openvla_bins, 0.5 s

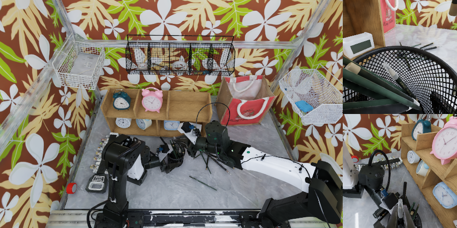R 25 110 747, -86 -7 51, 40 -71 57, 6. L 22 214 895, 92 -14 37, 35 71 -60, 83. Camera 872, 1 -64 -77

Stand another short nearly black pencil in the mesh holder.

130 163 169 128 128 131 0 128 128 128 128 128 128 211
